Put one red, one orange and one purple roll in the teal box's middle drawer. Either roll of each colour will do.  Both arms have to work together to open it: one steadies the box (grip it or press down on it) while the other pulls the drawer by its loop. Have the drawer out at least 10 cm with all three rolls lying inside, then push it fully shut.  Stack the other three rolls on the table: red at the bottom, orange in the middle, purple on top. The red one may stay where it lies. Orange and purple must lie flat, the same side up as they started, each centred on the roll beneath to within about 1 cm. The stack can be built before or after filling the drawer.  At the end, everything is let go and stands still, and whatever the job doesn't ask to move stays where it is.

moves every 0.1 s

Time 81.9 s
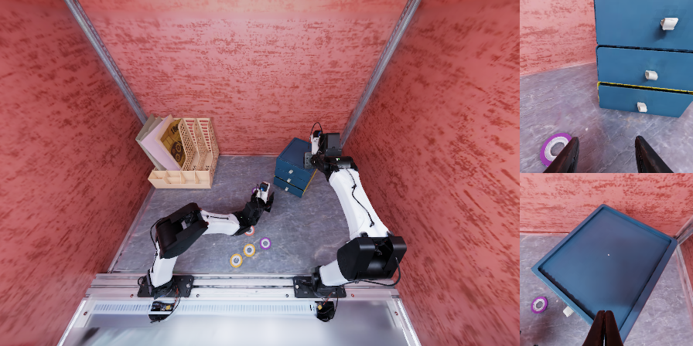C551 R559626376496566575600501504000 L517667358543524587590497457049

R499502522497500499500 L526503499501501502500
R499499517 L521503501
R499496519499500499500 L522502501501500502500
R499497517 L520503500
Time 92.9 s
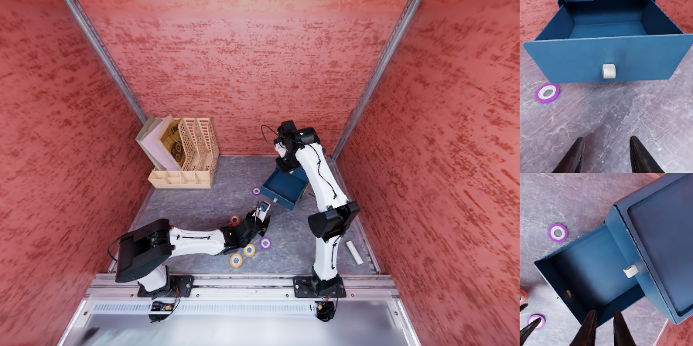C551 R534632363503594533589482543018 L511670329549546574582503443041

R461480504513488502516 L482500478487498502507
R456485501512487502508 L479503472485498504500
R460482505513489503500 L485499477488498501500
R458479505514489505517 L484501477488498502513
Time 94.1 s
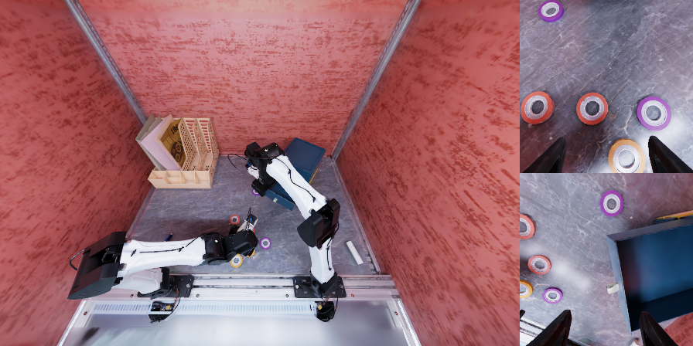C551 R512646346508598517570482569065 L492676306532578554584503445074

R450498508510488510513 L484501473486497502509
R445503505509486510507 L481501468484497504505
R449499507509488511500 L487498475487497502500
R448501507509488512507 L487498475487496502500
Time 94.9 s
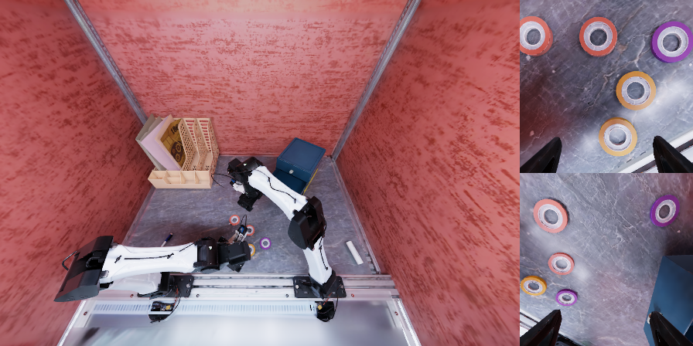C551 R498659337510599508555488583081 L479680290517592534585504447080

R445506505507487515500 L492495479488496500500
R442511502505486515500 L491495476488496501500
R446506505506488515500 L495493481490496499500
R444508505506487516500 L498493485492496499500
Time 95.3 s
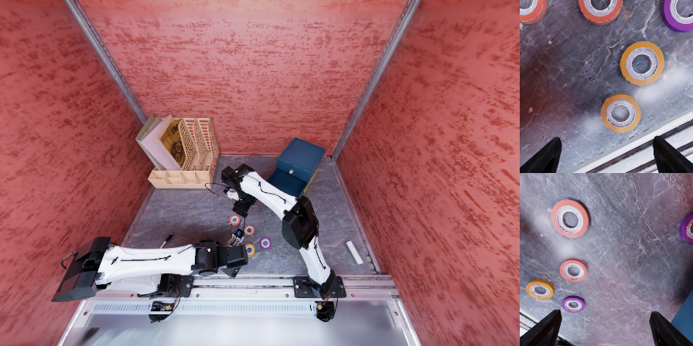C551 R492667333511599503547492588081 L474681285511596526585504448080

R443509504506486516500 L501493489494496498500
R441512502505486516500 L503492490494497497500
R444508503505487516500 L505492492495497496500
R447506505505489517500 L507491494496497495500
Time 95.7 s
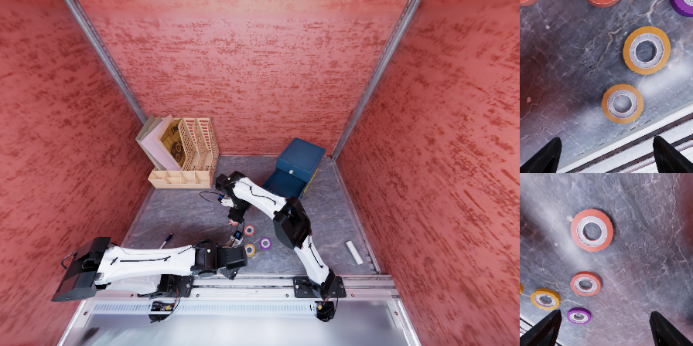C551 R486675329511599498539497592081 L473682282509597523586504449080

R451501507506490517500 L508491496497497495500
R452500508507490517500 L509491497498498495500
R453500507507491517500 L509491498498498495500
R454498508507492517500 L509491498498498495500
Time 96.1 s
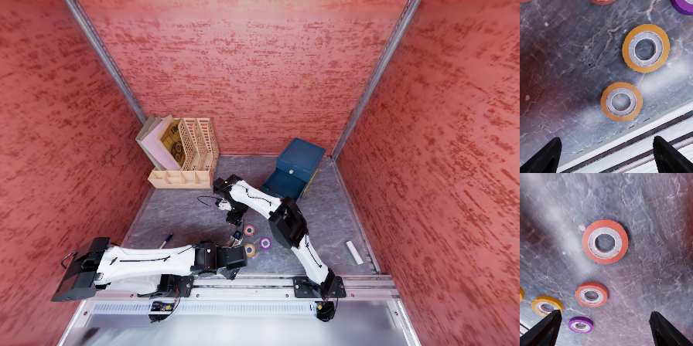C551 R483679327510599496534501594081 L473681282509597522586503449080

R456495509507493517500 L508491498499498495500
R456494510507493517500 L505494499499498497500
R457493510507493516500 L502498499
R456494509507493516500 L501500500
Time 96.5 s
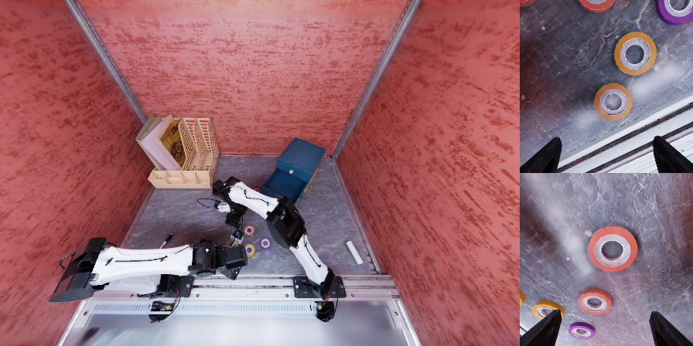C551 R482682326510599494532503595081 L475679281513597521587499451080

R456493509508493517500
R456490511508494517500
R457487512509494517500
R459487513509495517500
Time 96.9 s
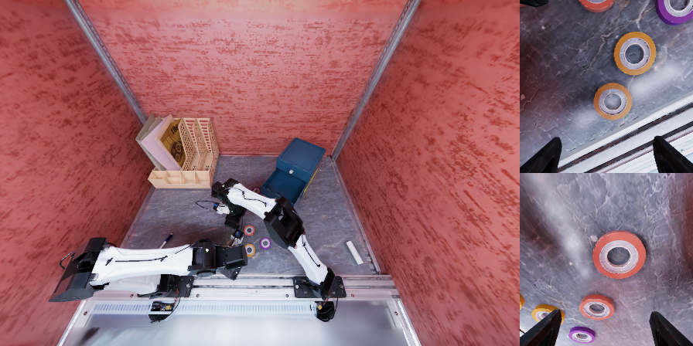C551 R481684326510599493530504595081 L475679281513597521587499451080

R460485513509495517500
R460485513509496517500
R460485513509496517500
R460485513509496517500
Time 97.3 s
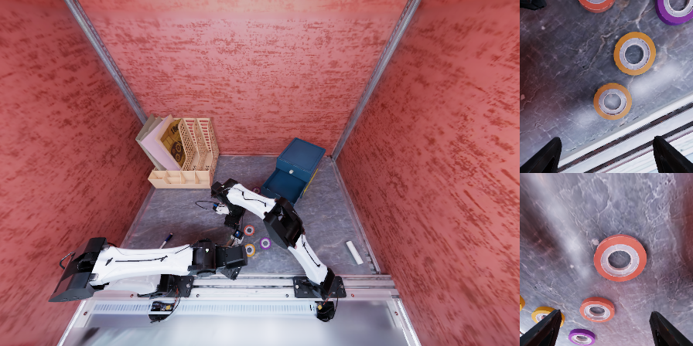C551 R479684326508599494529504596081 L475679281513597521587499451080

R463485513509496516500
R470486513508497514500
R479489512506499510500
R487491510505500507500
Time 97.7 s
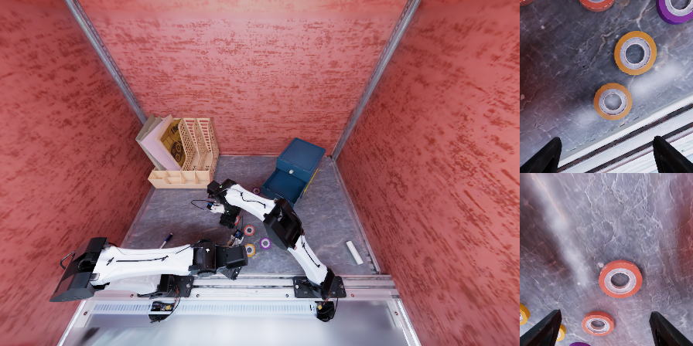C551 R472682327499600498525502597081 L475679281512597521587499451080

R491491508504500505500
R496495504502500503500
R499495502
R501495501
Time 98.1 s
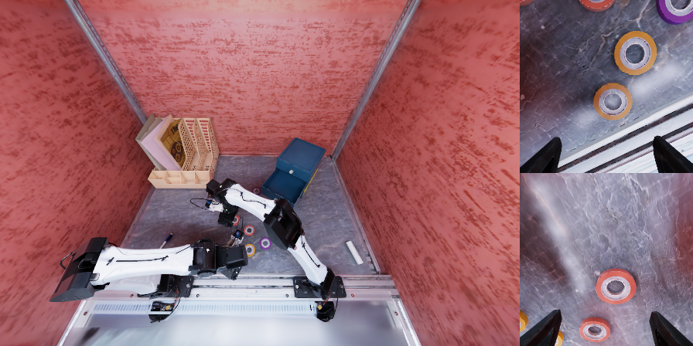C551 R470682329496600500525501597081 L475679281512597521587499451080

R502496500
R501496500
R501497500
hold
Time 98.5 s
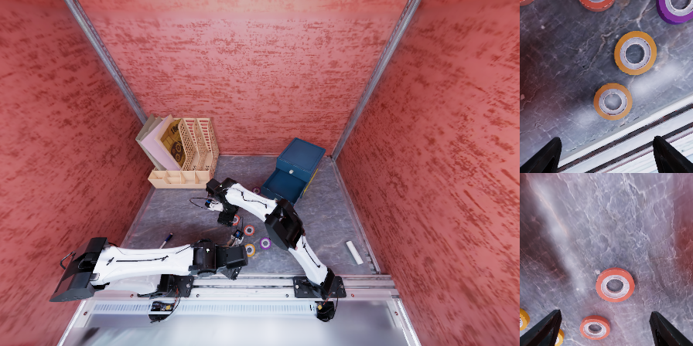C551 R470680329495600501525500597081 L475679281512597521587499451080

hold
R501501499
R501501499
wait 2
R505507502
R509513505
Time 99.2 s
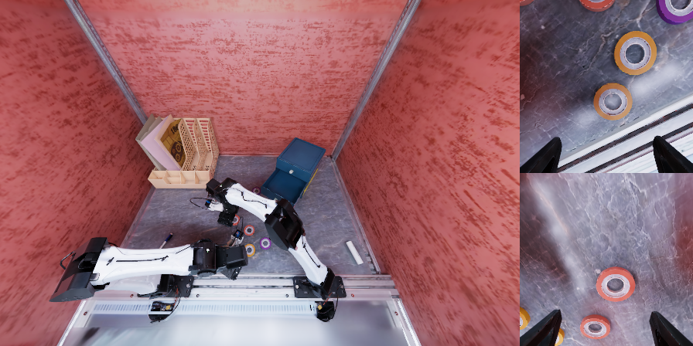C551 R471681329495600500525501597081 L475679281512597521587499451080

R512526507
R513535508
R507535508
R501531506
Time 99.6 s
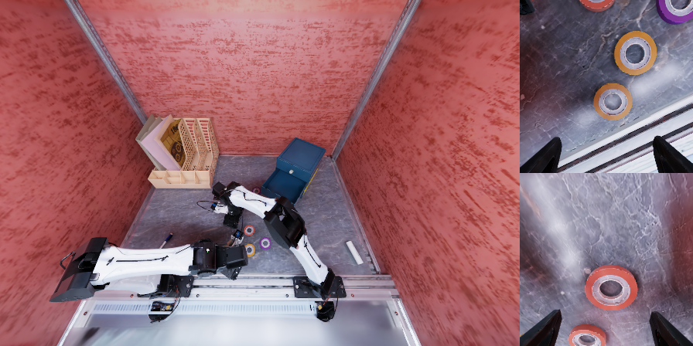C551 R475689329497600499525502597081 L475679281512597521587499451080

R497523505502500502500
R498521503
R500517502 L503505502
R502515501 L506510504
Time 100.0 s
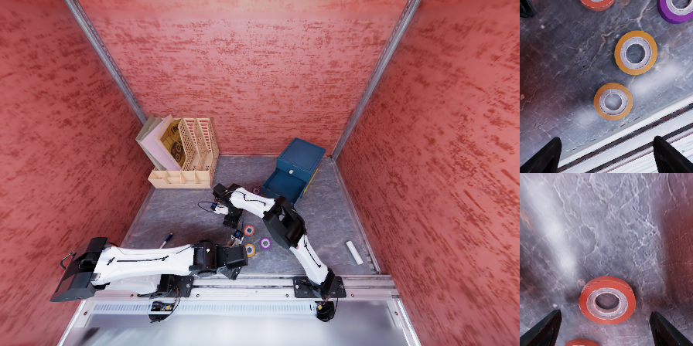C551 R474692331495600501525500597081 L475680281512597521587500451080

R503514499 L508521505
R503514499 L511528506
R504515498 L508532505
R504515498 L503534503
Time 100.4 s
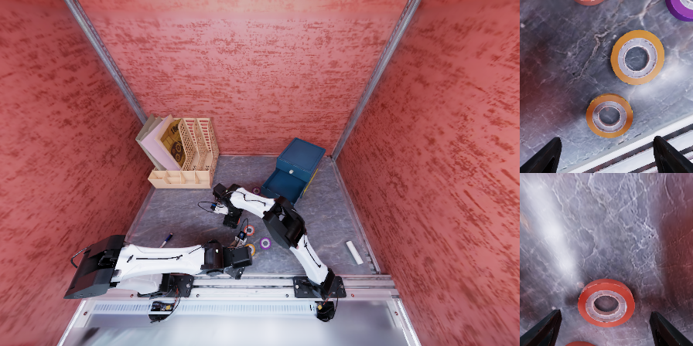C551 R474692331494600501525500597081 L477688282510597521587501451080

R504514498499501498491 L502529502
R503512499499501498491 L502524502501501497500
R502510500499501498460 L503517502501501497500
R502509500499501498460 L501513502
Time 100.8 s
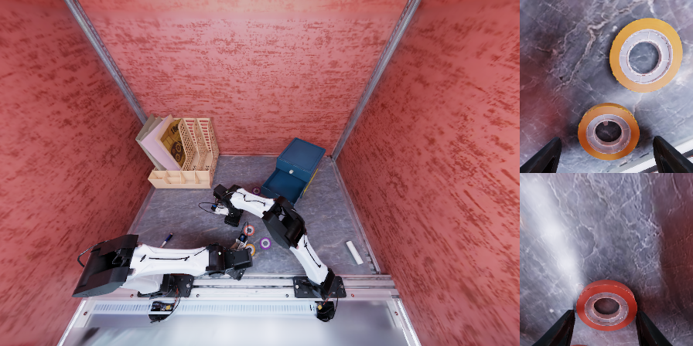C551 R474693330494600501525500597054 L478694283511597521587500451080

R502510500499501498474 L500509502
R502510499499500498478 L498507501
R502500500499500498478 L496507501
R501490500499500498478 L495507501
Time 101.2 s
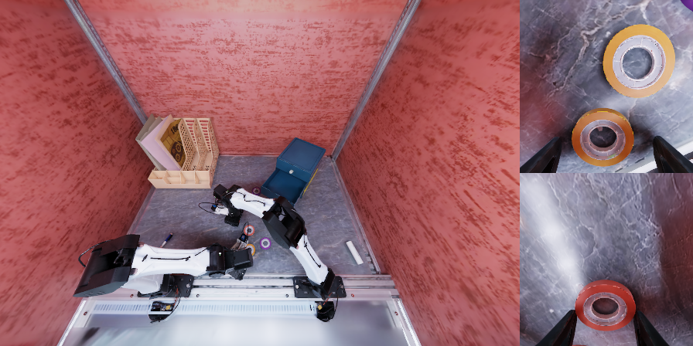C551 R474693331495600501525500597052 L479694283513597521587499451080

R500476497500495498490 L494508501
R499461495501490499490 L494508501
R500451493502486499490 L494506500
R504444493503484500490 L497504500500500500492
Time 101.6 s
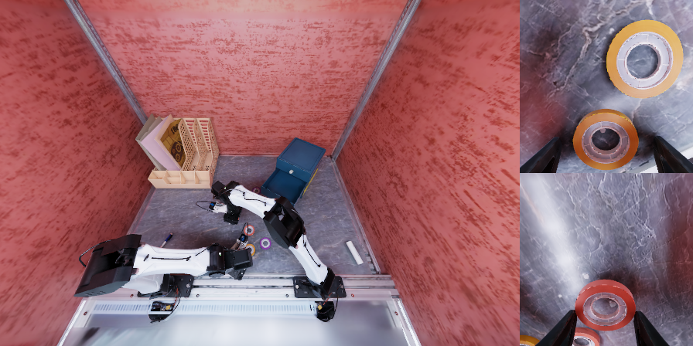C551 R473687331496600500518501598052 L478695283513597521587499451079

R507439492504482500490 L497504500500500500492
R509434492505481501490 L496504500500500501495
R508442493505484502490 L496504500
R512442496506484503490 L496504499499500501460
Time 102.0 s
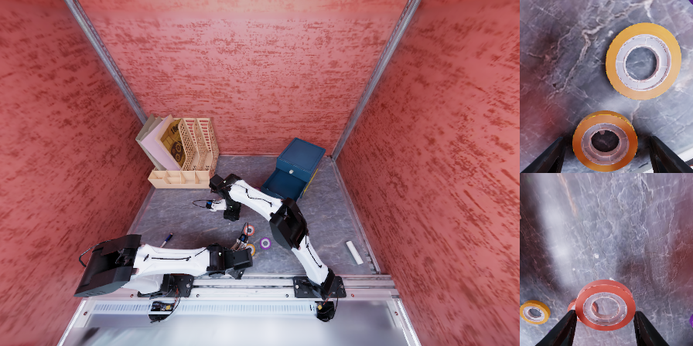C551 R474675330495600501503499600052 L479695283514597522587499450064

R517443497507484503490 L496504499499500501460
R520439501508482504490 L495505498499500502475
R515448502507486504490 L495505498498500502478
R520447506508486505490 L495505498498500502478
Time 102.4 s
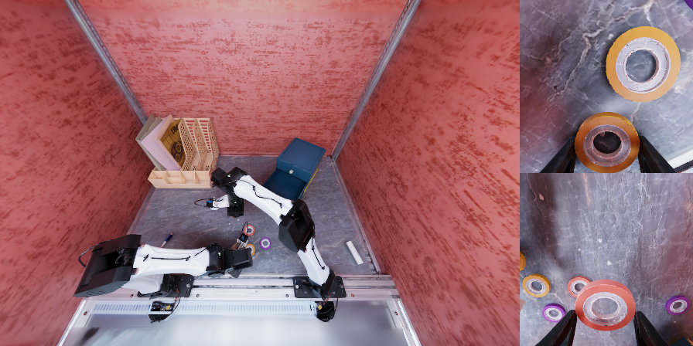C551 R478664330493600505489495599052 L479695284514596522587499450052

R524450507509485504490 L495505498498500502478
R529448508510483504490 L495505498
R533446512511482504490 L495500498
R535449513511481503490 L496495498
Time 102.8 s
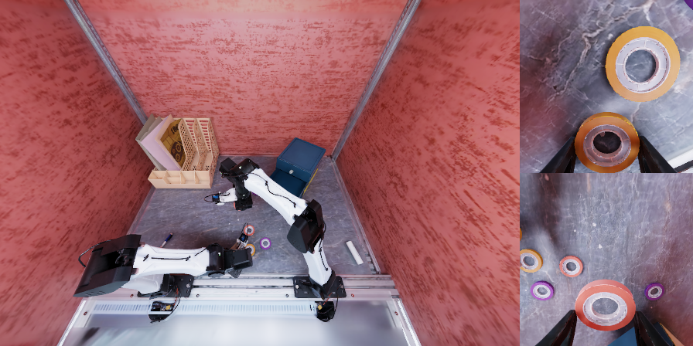C551 R485654335489599510476488596052 L479695284514596522587499450052

R536452514511481502490 L496490498
R526462508509485501490 L497490498
R527466509509484501490 L500479502
R531467511509483500490 L503469506
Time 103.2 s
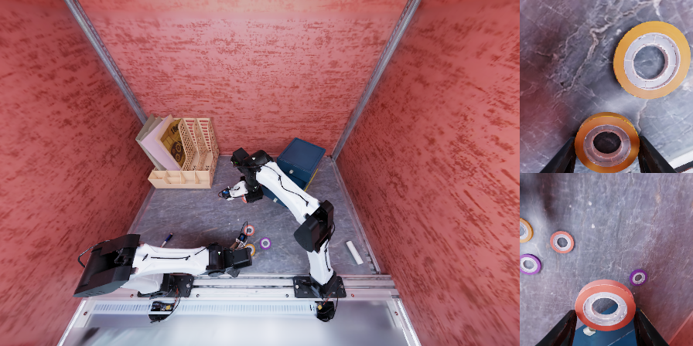C551 R494647340487598514463483591052 L477695284511597521587501451052

R537466515510482500490 L507459510
R531468511509486500490 L511462508500501497490
R530473510509485500490 L513466515500502497490
R531477511508483499490 L514471522
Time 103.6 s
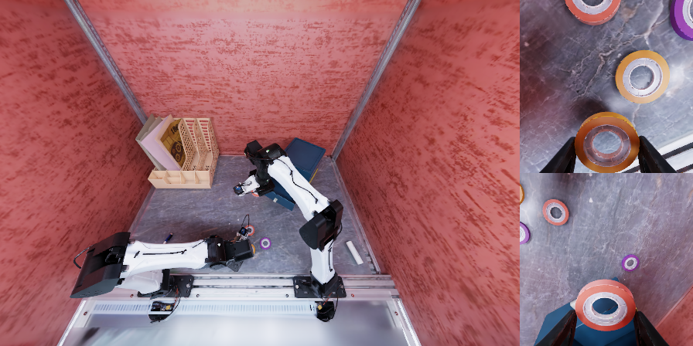C551 R504644346487598517452479585052 L478687288511597521587501451052

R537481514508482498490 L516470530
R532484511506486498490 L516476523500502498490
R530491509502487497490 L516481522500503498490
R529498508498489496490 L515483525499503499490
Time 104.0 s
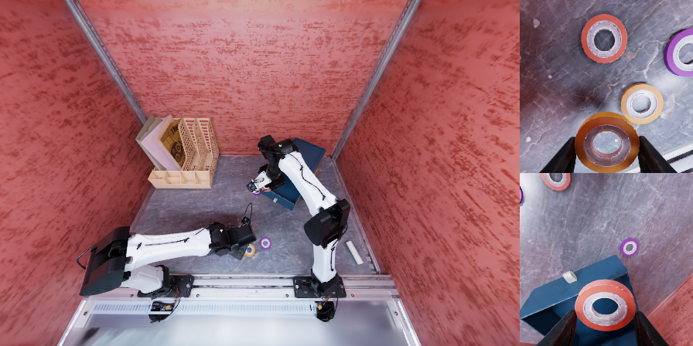C551 R514643352489598519442478578052 L481682297510597521588501452052

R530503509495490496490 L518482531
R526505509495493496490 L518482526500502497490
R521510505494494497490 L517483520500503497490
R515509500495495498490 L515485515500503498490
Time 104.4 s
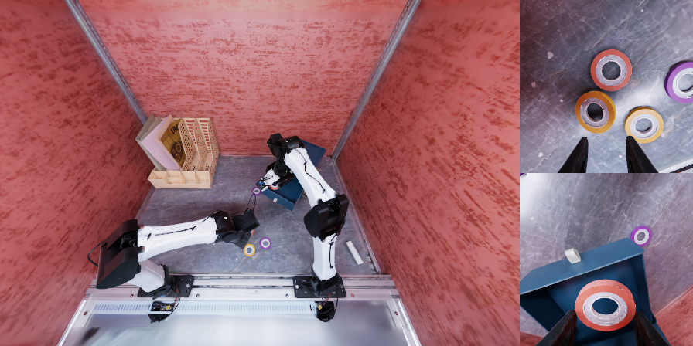C551 R523647357493599514438485577052 L484680305510597521588501452031

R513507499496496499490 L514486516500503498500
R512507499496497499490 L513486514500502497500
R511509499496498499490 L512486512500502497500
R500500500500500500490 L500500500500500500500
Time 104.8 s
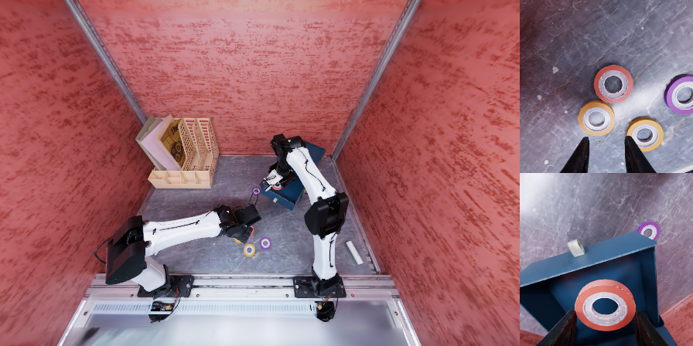C551 R526649358494599511436487576052 L485679310510597521587501451030

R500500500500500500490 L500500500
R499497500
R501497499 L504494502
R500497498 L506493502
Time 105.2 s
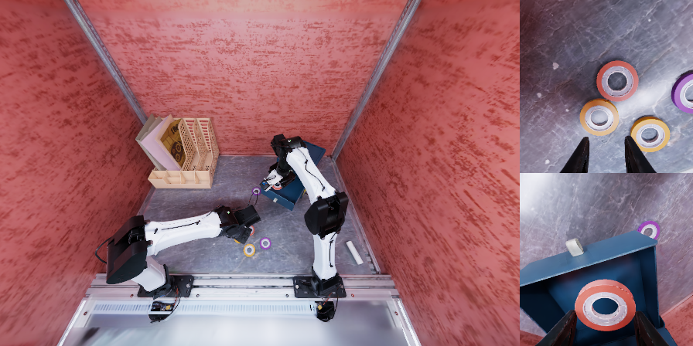C551 R526650359494599512436487576052 L484681309508598519587502451030

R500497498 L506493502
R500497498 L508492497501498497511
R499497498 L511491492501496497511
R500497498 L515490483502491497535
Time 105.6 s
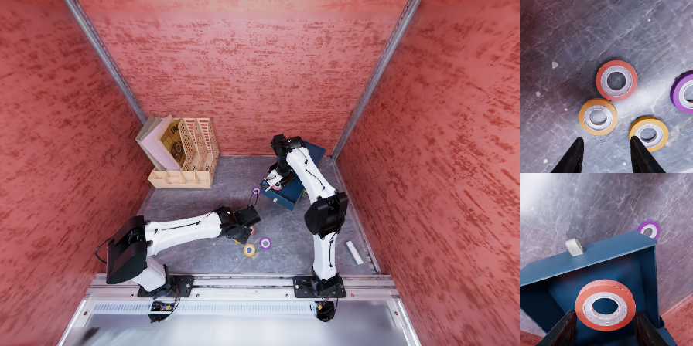C551 R526650359494599512436487576052 L484681308508598520588502453047

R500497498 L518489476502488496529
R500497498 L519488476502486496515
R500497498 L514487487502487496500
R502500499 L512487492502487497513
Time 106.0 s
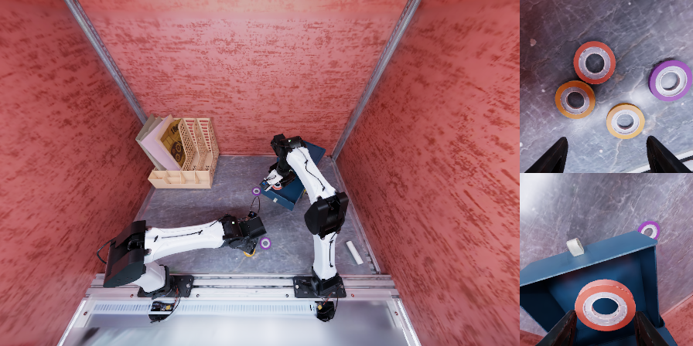C551 R526649358494599512436487576052 L489680300509598520592500460072

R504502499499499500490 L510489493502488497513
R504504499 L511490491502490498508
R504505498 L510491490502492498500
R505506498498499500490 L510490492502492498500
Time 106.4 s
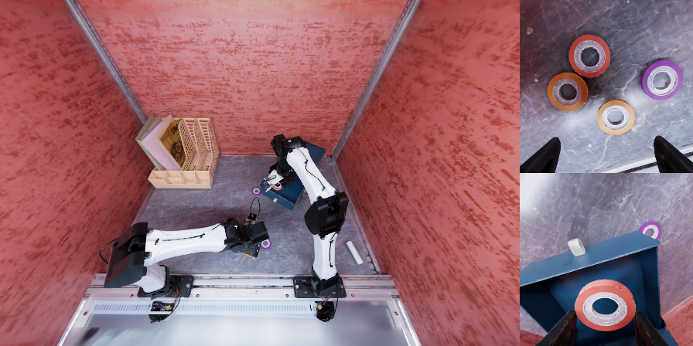C551 R527650358494599511436488576052 L490680297508597521595499467082

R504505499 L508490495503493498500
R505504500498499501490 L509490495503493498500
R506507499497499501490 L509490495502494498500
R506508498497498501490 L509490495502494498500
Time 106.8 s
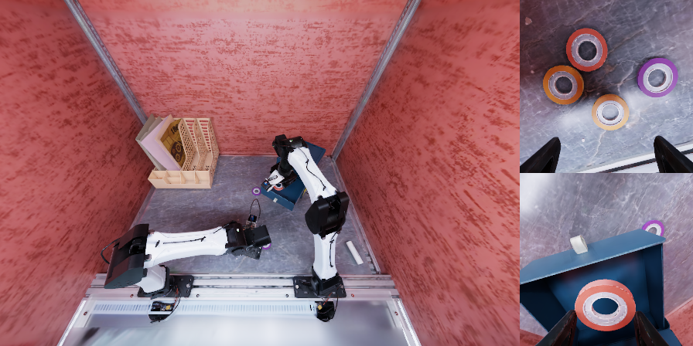C551 R528650358494599510436488576052 L492679295508597522596499472082

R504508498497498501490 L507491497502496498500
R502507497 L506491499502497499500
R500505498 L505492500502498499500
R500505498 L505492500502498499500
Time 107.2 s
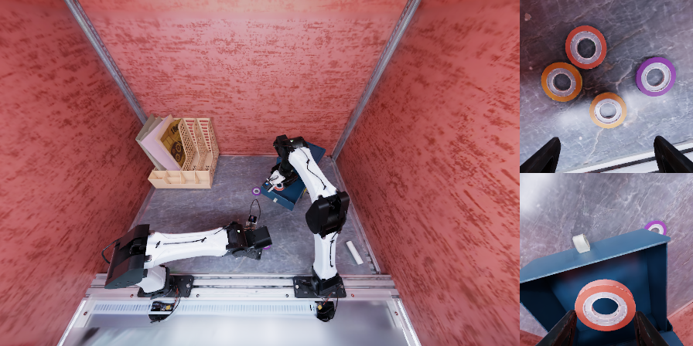C551 R529651358494599509435489575052 L492679294508597522596498474082

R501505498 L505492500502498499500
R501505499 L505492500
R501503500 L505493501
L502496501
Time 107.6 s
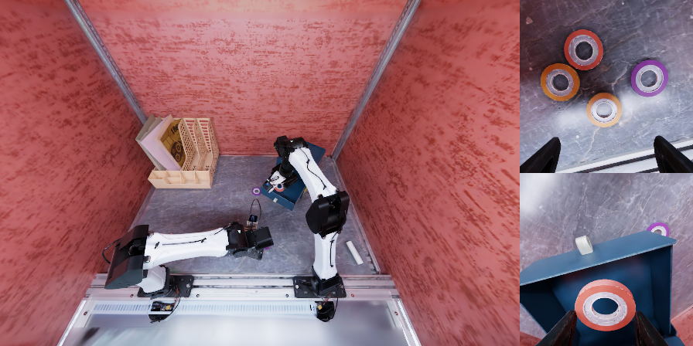C551 R529652358493599507434490575052 L493677295509597524597498475082

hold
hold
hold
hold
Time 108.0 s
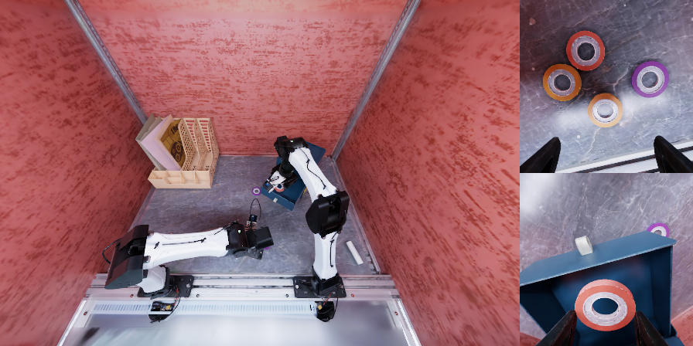C551 R529652358493599507434490575052 L493677295508597524597498475082

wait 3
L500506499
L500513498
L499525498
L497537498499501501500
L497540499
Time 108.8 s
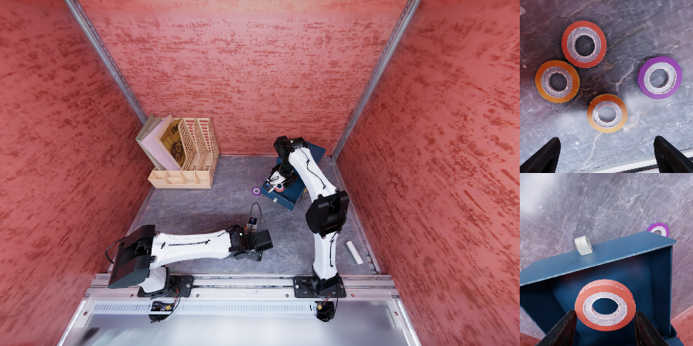C551 R529652358493599507434490575052 L492684294506597524597500475082

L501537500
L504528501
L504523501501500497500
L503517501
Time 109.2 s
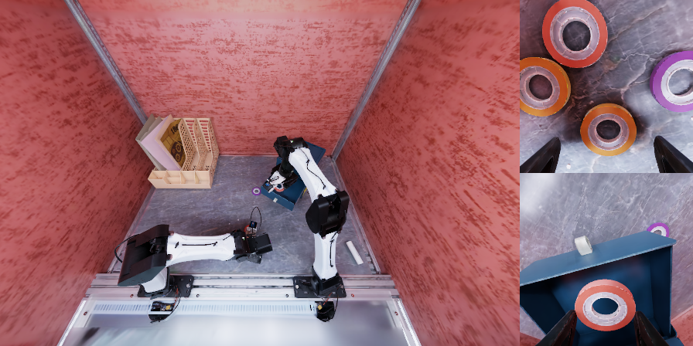C551 R529652358493599507434490575052 L492692294506597524597500475082

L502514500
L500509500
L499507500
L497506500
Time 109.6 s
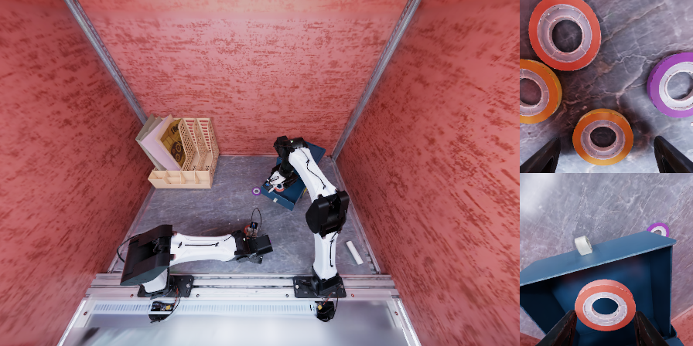C551 R529652358493599507434490575052 L493694294507597524597499475082

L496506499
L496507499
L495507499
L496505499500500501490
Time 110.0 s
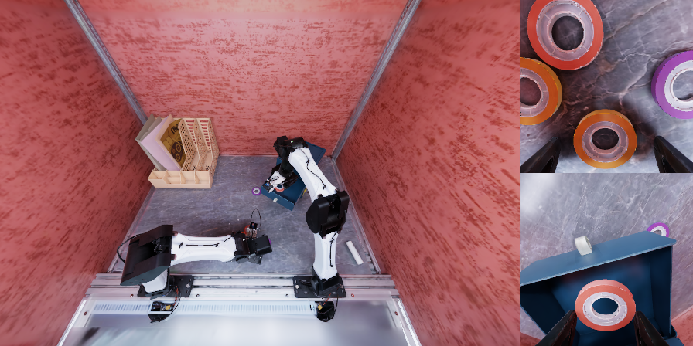C551 R529652358493599507434490575052 L493695294507597524597499475080

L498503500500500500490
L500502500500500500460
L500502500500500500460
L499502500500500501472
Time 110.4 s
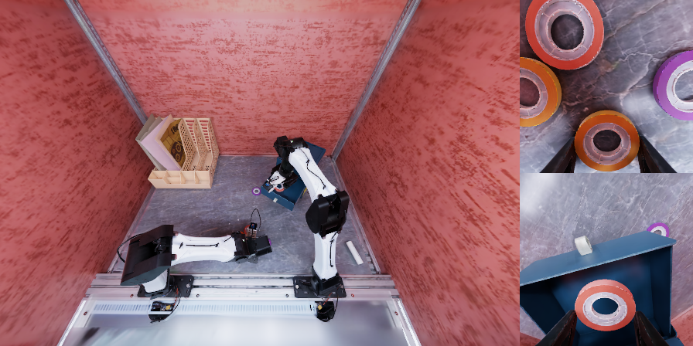C551 R529652358493599507434490575052 L493695294507597524597499475052

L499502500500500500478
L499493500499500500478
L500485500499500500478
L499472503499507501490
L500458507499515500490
